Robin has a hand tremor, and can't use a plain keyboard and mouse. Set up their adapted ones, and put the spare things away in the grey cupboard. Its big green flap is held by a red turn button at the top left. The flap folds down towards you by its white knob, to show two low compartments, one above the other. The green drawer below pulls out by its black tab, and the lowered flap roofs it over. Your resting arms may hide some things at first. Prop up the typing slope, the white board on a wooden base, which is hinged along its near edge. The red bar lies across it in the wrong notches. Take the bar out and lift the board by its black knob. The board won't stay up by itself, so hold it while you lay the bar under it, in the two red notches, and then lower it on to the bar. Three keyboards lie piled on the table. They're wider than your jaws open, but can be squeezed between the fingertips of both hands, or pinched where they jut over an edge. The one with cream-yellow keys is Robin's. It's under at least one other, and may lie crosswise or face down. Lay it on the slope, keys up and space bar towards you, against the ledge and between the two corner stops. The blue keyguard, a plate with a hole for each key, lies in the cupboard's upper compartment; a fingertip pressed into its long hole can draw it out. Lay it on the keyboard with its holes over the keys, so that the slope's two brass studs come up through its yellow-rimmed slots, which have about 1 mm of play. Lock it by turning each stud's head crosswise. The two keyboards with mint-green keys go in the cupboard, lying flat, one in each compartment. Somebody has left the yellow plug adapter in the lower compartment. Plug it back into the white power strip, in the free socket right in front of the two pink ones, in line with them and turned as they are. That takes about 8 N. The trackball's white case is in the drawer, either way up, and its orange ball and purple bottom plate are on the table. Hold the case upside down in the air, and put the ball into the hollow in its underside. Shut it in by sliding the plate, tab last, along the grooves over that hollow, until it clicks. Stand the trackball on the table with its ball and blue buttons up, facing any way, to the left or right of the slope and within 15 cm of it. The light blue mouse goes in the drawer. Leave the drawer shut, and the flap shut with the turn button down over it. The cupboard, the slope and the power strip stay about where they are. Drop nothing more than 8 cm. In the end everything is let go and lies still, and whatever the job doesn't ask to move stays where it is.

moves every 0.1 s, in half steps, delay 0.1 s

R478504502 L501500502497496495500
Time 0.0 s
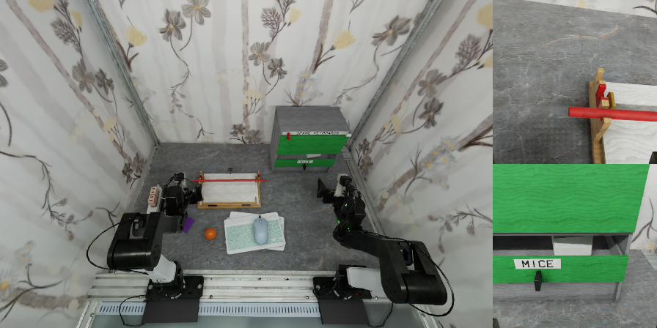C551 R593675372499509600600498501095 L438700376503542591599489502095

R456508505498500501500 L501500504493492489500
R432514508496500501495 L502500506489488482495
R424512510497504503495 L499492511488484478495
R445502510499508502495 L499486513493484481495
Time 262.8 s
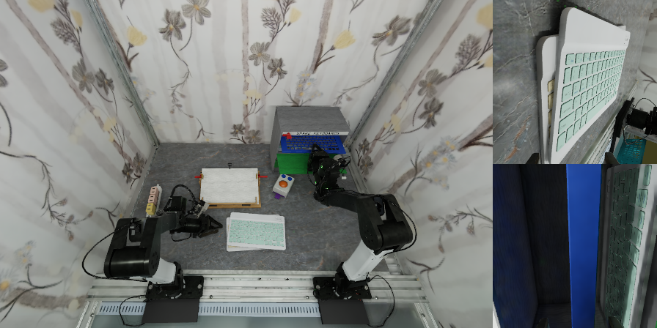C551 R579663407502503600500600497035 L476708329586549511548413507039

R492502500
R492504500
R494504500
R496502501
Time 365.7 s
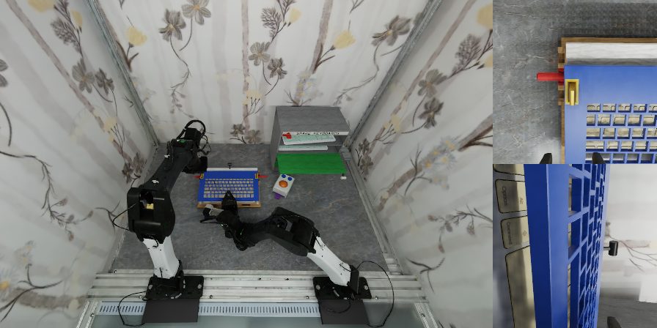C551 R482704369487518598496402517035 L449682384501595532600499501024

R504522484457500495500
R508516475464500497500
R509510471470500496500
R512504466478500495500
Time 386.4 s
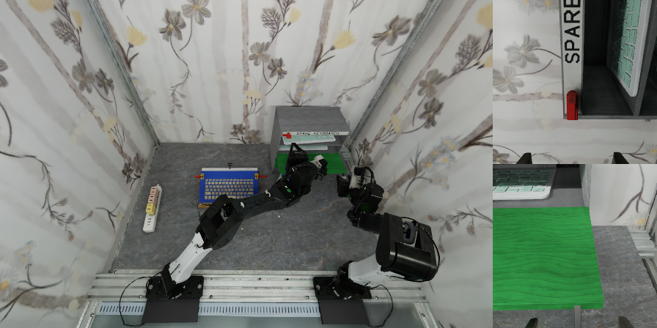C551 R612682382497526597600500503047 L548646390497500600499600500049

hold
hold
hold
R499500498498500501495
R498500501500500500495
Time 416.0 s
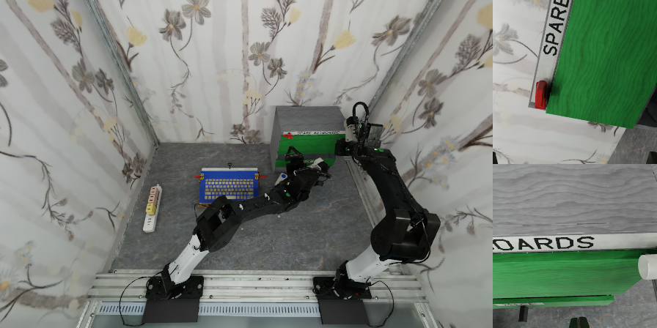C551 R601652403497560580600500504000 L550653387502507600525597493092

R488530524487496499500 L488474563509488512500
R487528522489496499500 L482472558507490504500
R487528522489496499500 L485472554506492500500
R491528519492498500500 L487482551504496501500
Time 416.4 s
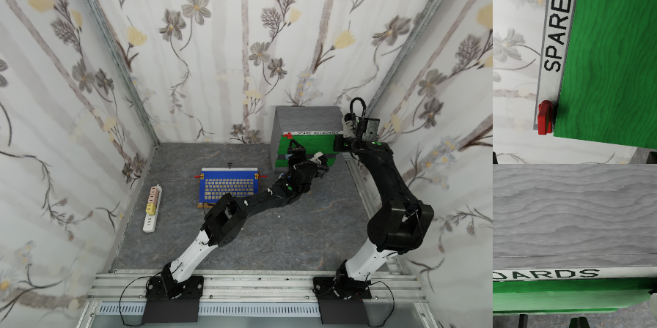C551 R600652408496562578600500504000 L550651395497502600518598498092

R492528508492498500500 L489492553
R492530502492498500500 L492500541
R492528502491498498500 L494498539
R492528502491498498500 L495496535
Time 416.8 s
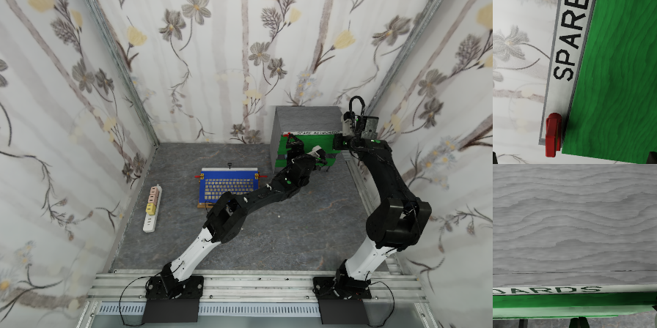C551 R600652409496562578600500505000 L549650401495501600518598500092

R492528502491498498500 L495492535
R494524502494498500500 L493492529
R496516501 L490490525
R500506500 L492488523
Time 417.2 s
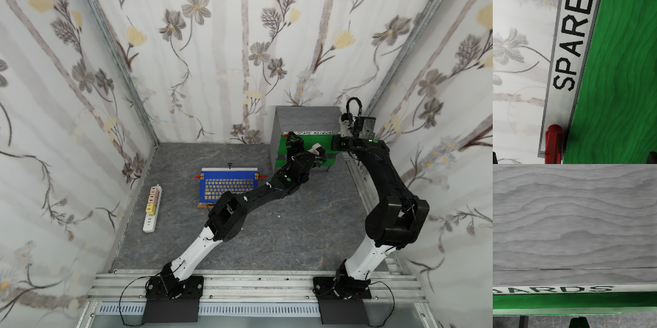C551 R599655410496565576600501505000 L549649404496502600518598499092

L493482522
L492480523
L489486521
L489496520
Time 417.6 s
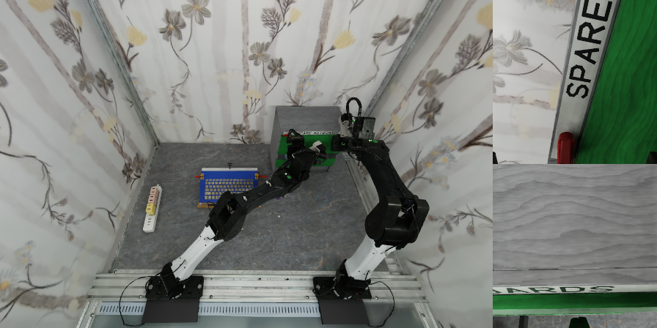C551 R599655410496565576600501505000 L549647405496501600518598500092

L490502517
L492502517
L492500517
L491498515
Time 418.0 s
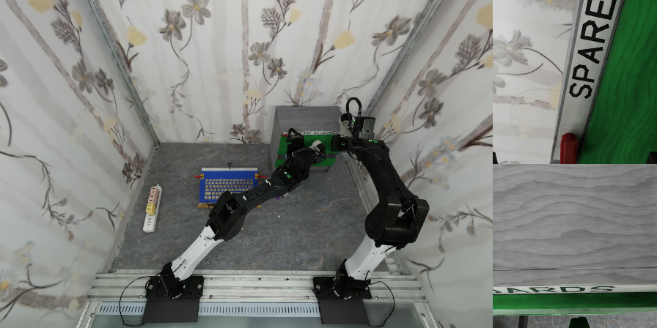C551 R599655410496565576600500505000 L549646405496502600518598499092

L491498513
L494496508
L499496502
hold
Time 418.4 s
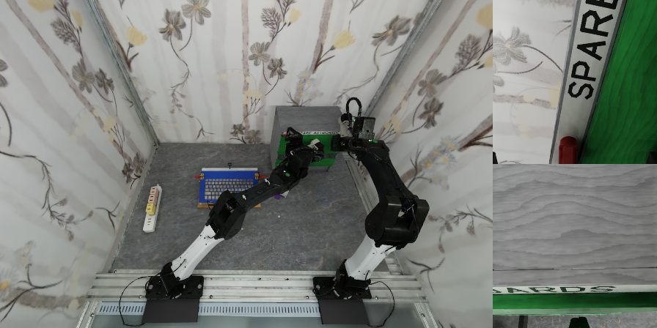C551 R599655410496565576600500505000 L548647407495501600517598500092

hold
hold
R499504504 L502500499500500500495
R499502511 L502500499500500500495
R500502515 L502500499500500500492
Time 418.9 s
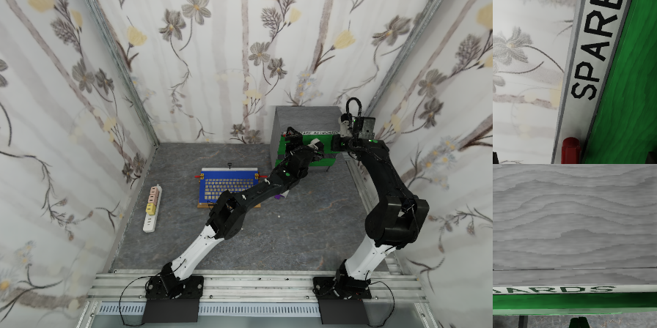C551 R599655410496565576600500505000 L548646407495501600518598500089

R499496519 L501500498500500500492
R498484515 L501500498500500500492
R497474511 L501500498500500500492
R497474511508500500500 L501500498500500500492
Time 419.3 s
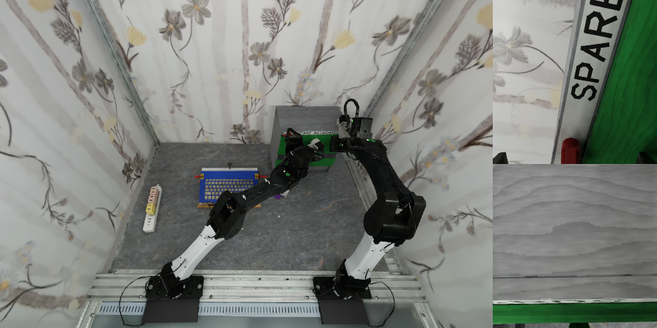C551 R600659411495567574600501505000 L548646407495501600518598500076

R497474511508500500500 L500500500500500500492
R499474511508500500500 L500500500500500500492
R497474511508500500500 L500500500500500500492
R499474511508500500500 L500500500500500500492
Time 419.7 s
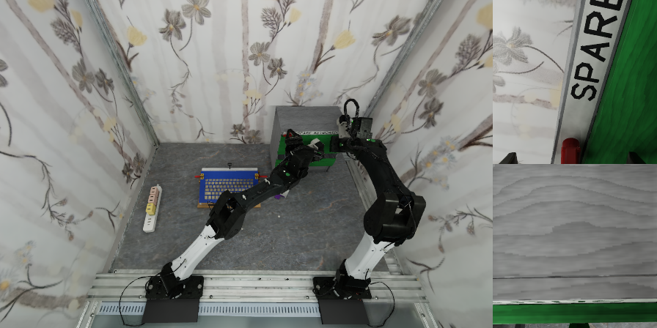C551 R600659411495568574600501505000 L548646407495501600518598500065

R499474511508500500500 L500500500500500500492
R499476511508500500500 L500500500500500500492
R499478511508500500500 L500500500500500500492
R499482511508500500500 L500500500500500500492
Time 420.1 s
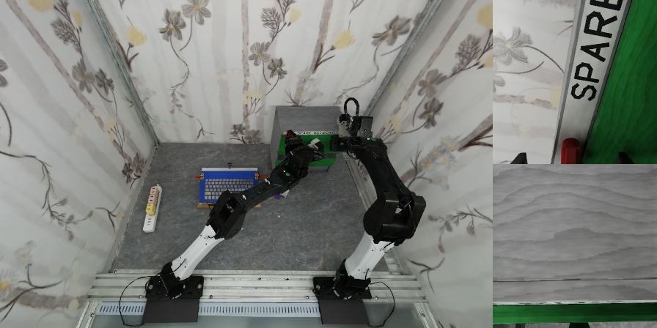C551 R600658411496568573600500505000 L548646407495501600518598500053

R501484510508500500500 L500500500500500500492
R499484511508500500500 L500500500500500500492
R501486510508500500500 L500500500500500500492
R501486510508500500500 L500500500500500500492
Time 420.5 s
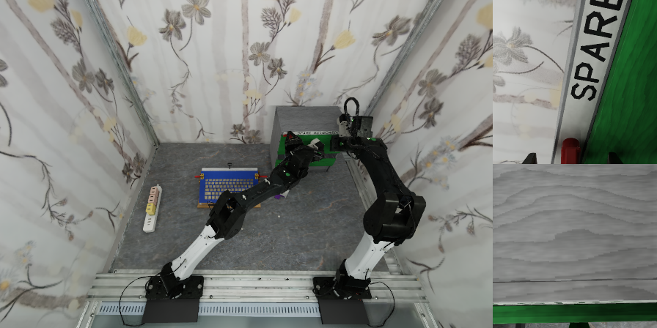C551 R600658411496568573600500505000 L548646407495501600518598500041

R501486510508500500500 L500500500500500500492
R500486508506500500500 L500500500500500500492
R500486508506500500500 L500500500500500500492
R500486508506500500500 L500500500500500500492
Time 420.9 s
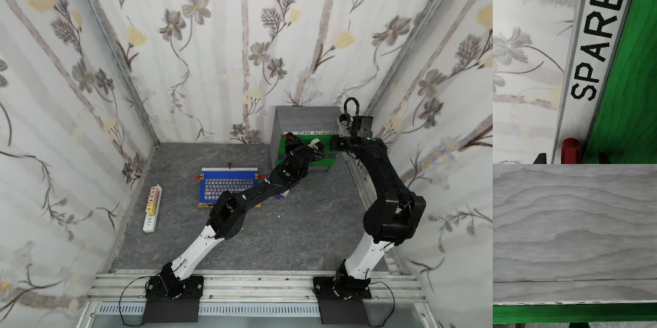C551 R600658411496568573600500505000 L548646407495501600518598500030

R500486508506500500500 L500500500500500500492
R500486508506500500500 L500500500500500500492
R500486508506500500500 L500500500500500500492
R500486508506500498500 L500500500500500500492
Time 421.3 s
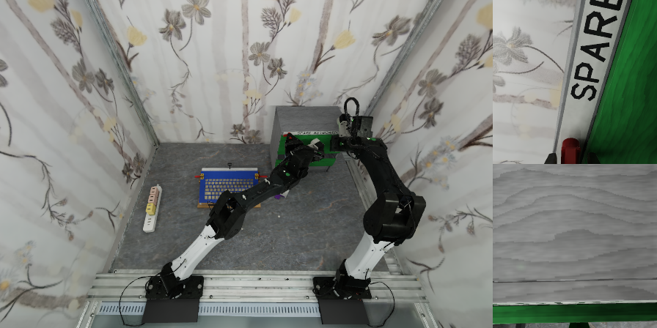C551 R600658411496568573600500505000 L548646407495501600518598500018

R500486508506500498500 L500500500500500500493
R500486508506500500500 L500500500500500500495
R500486508506500500500 L500500500500500500495
R500486508506500498500 L500502500500500500495
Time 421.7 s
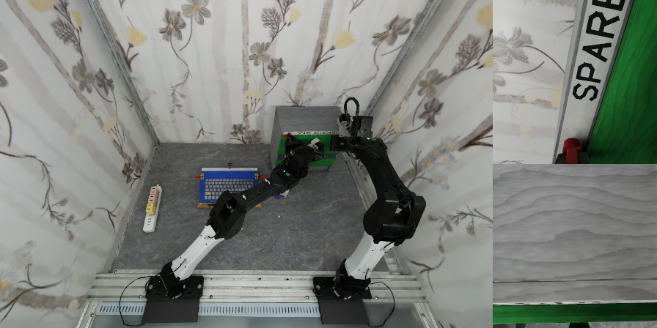C551 R600658411496568573600501505000 L548646407495501600518598500008

R500486508506500498500 L500502500500500500495
R500486508506500498500 L500502500500500500495
R500486508506500498500 L500502500500500500506
R500486508506500498500
R500486508506500498500
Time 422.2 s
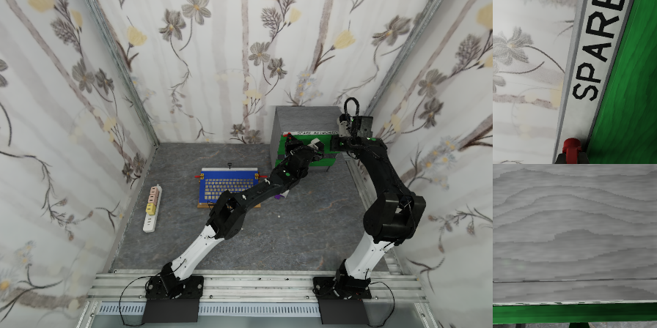C551 R600658411496568573600501505000 L548646407495501600518598500008

R500486508506500498500
R500486508506500498500
R500486508506500498500
R500486508506500498500
R500486508506500498500
R500486508506500498500
R500486508506500498500
R500486508506500498500
R500486508506500498500
R500486508506500498500
R500486508506500498500 L500502500502500460500
R500486508506500498500 L500502500503502418500
R500486508506500500500 L500502500505502385500
R500486508506500498500 L498502501507502368500
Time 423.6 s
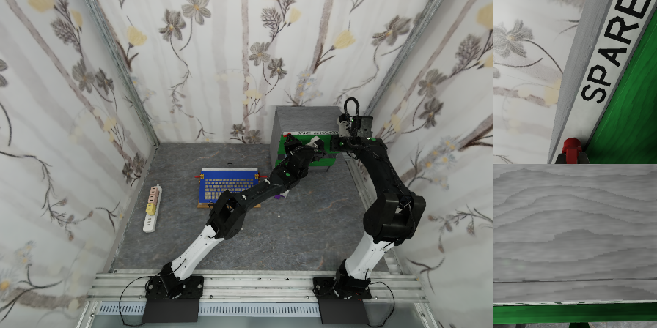C551 R600658411496568573600500505000 L548646407495501600536593501008

R500486508506500498500 L500502500507502360500
R500486508506500498500 L500502500507504355500
R500486508506500500500 L500502500506504351500
R500486508506500498500 L500502500506504351500
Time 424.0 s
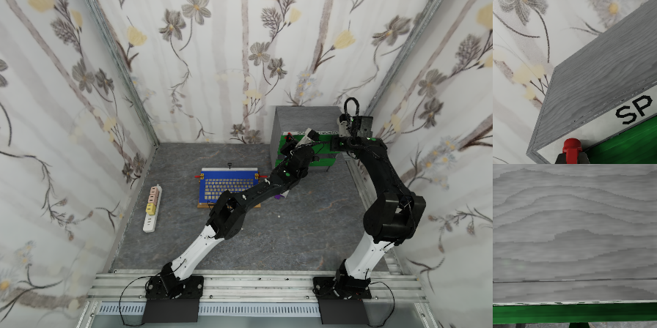C551 R600658411496568573600500505000 L548647407495500600585552504008

R500486508506500498500 L501502498503504392500
R500486508506500498500 L501502498501504434500
R500486508506500498500 L501502498500502467500
R500486508506500498500 L499502498498502484500
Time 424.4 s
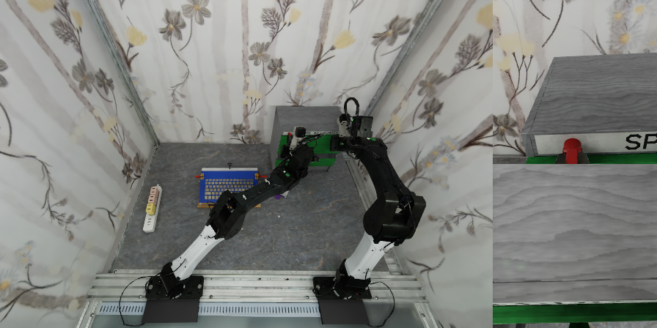C551 R600658411496568573600500505000 L548647407495499600600504505008

R500486508506500500500 L499502498497502495500
R500486508506500500500
R500486508506500498500
R500486508506500498500
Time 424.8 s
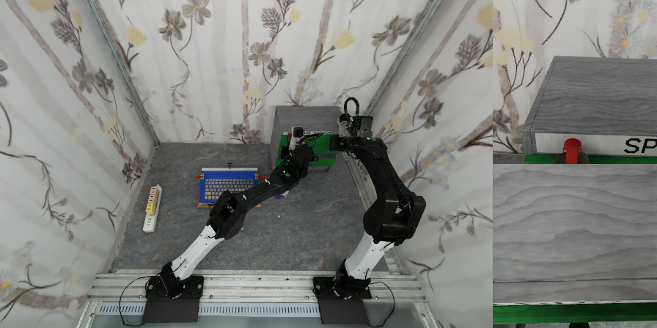C551 R600658411496568573600501505000 L548647407495499600600497505008

R500486508506500498500 L499502498497502505500
R500486508506500498500 L500502500497502505500
R500486508506500498500 L500502500497500505500
R500486508506500498500
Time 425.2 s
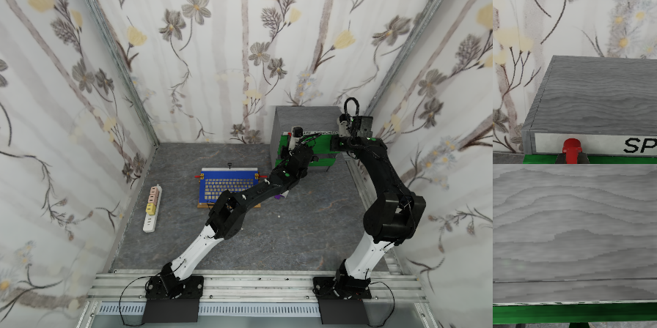C551 R600658411496568573600501505000 L548647407496499600600497504008

R500486508506500498500
R500486508506500498500
R500486508506500498500 L498498501499500502538
R500486508506500498500 L498498501499498502538
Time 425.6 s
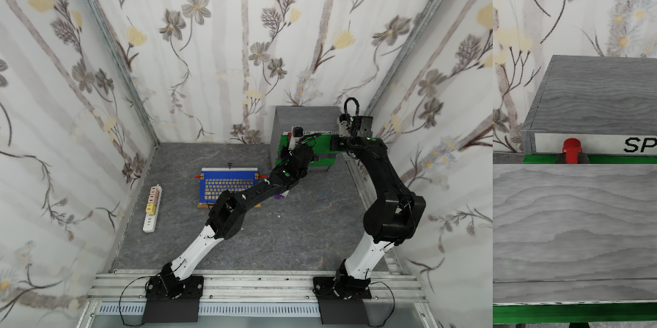C551 R600658411496568573600501505000 L548647407497501600600499503015

R500486508506500498500 L498492501503500497523
R500486508506498498500 L500480500506500492500
R500486508506500498500 L500478500508500490500
R500486508506500498500 L500478500508500492500
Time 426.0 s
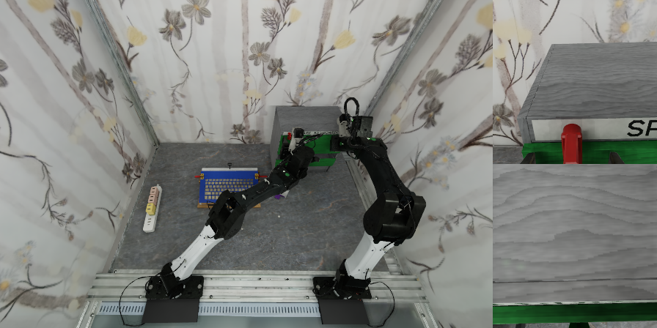C551 R600658411496568573600501505000 L548650407497503600600503503045

R504492482506500498500 L502480477506500492500
R506496459506500498500 L506486453505500495500
R509500431508500498506 L500494436
R512504406502500499506 L498480420503502495500
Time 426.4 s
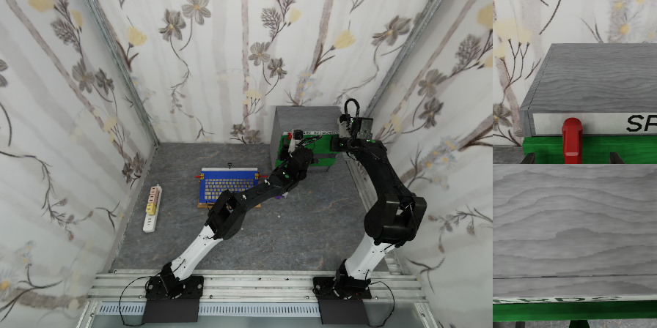C551 R600656411497563577600500505000 L548652405497503600600502503045

R516522380494502502510 L480462416504506493500
R519548369488504501509 L459452424504510491500
R520570373480506503505 L450452437503510489500
R521578375480506503510 L451458439501516489500
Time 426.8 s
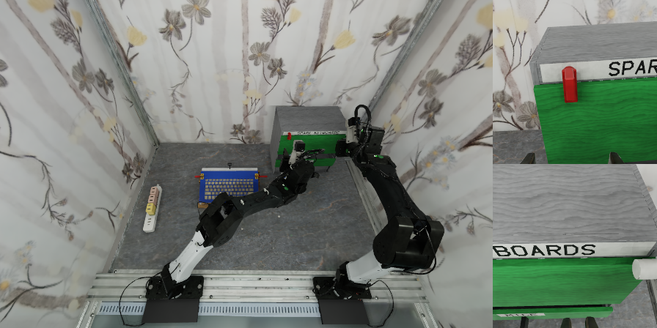C551 R601648399498550587600498503009 L547653392502505600600505498045

R521576375480506503510 L453472438500520492500
R520578373481508505506 L453486438497522495500
R520576371481508505511 L455486437496524493500
R518578373483506505511 L456486435496526493500
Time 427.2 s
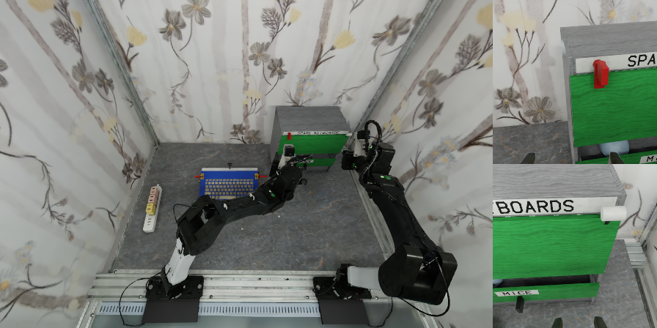C551 R604647386502543590600497499021 L538651383510507599599505490045

R517584376481506505506 L458486435496528493500
R515590378479506506511 L459488432495528495500
R514594379477506508510 L459490432495528495500
R513598383475506509506 L461496432493526496500
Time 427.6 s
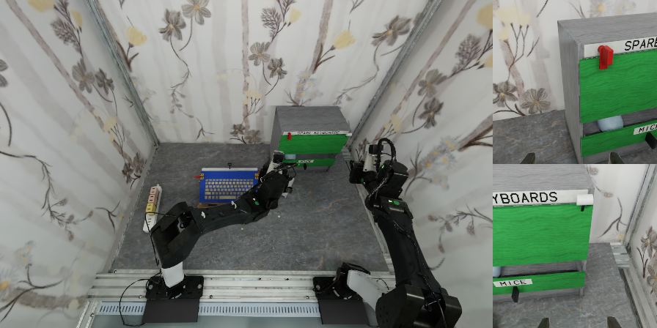C551 R607645371506532594600497495036 L530650373522510597597504477045

R504602412470502510500 L458502428493528498500
R495606443464498512500 L459508430492528500500
R491614465458496513500 L462514434490526503500
R494620470456498512500 L478512454492520502500
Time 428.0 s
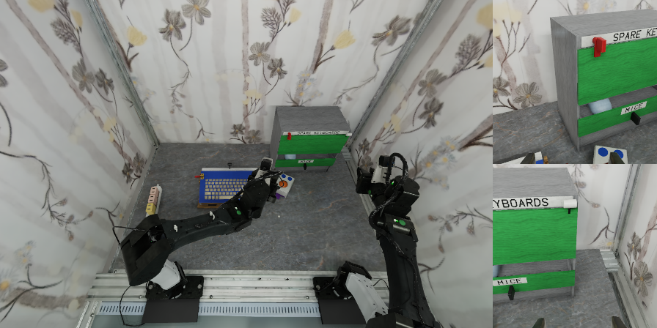C551 R609642362509525596600496492039 L522648363534511593594502466045

R494618469457500511500 L482514461492516502500
R496616468457500511500 L483522467491514504500
R496606468460500513500 L479526466491514504500
R494582470466500511500 L477518469492512502500
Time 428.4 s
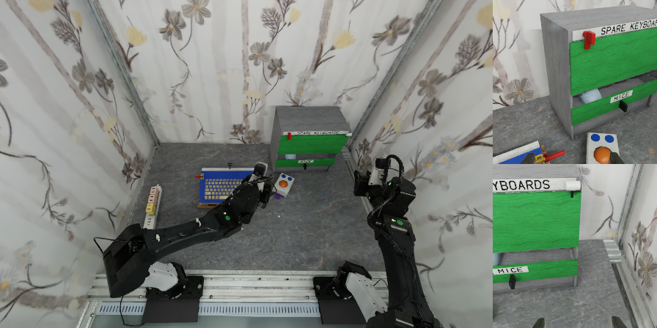C551 R609648361507530595600497493039 L519648357541513590591502458045

R493564475471500510500 L481514474492510502500
R492552479475500509500 L486514477492508502500
R493544481479500508500 L486518479493508504500
R494536485483500507500 L484522479493506504500
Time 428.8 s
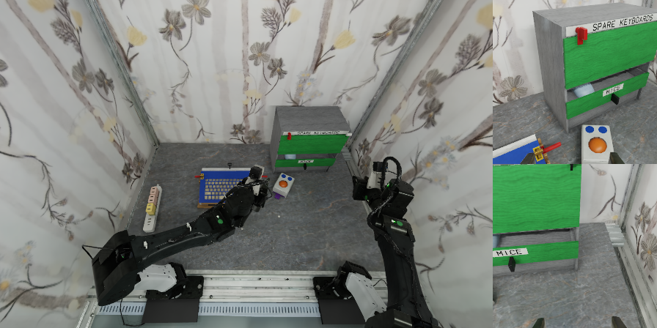C551 R609653359507538592600498493039 L517648353546514587588501453045

R495526489487500505500 L484520479493506504500
R498518492492500502500 L486518485494504502500
R499510496 L491516490496504501500
L492516494
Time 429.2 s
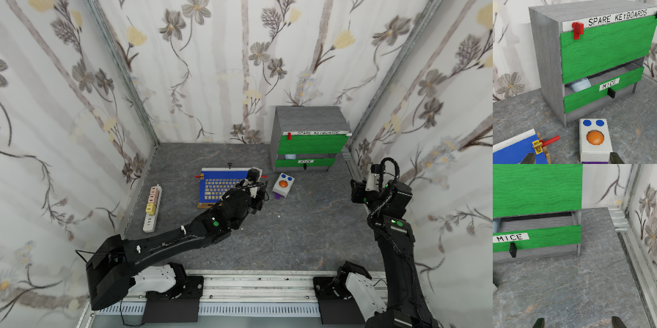C551 R609657358506543590600500493039 L515648351549516586587501451045

L493514496
R501496502 L493512498
R501496502 L491510498
R501496502 L494508500
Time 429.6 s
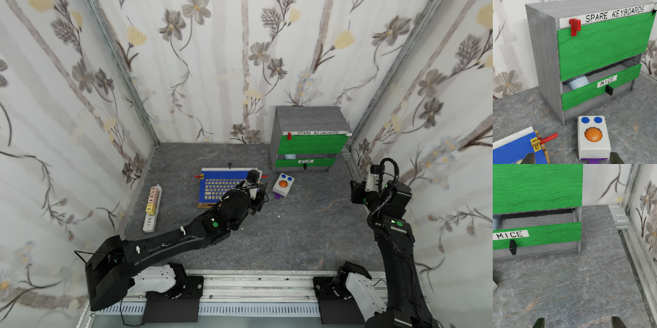C551 R608658357506544590600500493039 L515650350550517585586501449045

R501496502 L494504500
R501496502 L496504501
R501496502 L498504501
R501496502
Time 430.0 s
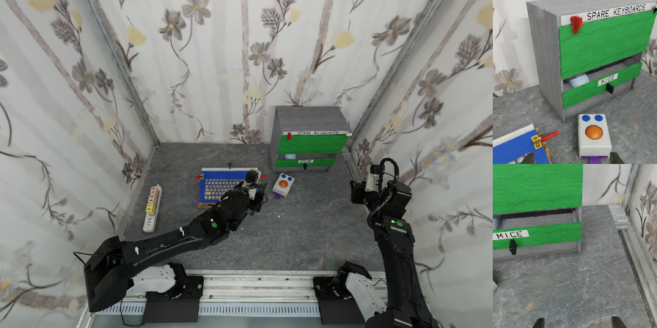C551 R608658357506544590600500494039 L514650350549517585586501450045

R502496501
R502496501
hold
hold
hold
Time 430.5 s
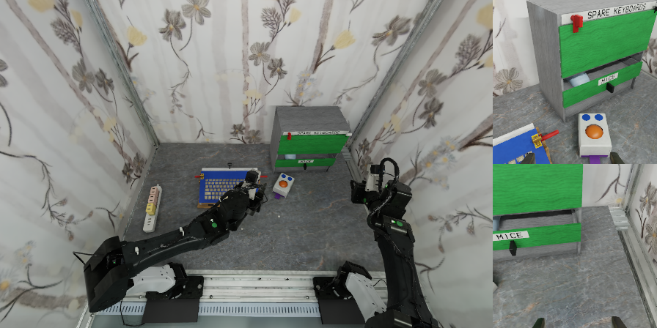C551 R609657358506544590600500494039 L514650350549517585586501450045

hold
hold
hold
hold
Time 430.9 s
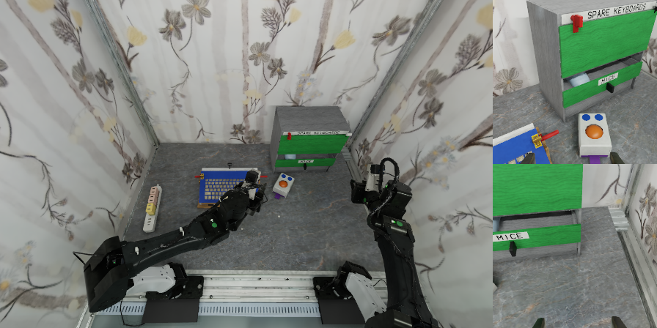C551 R609657358506543590600500494039 L514650350549517585586501450045

hold
hold
hold
hold
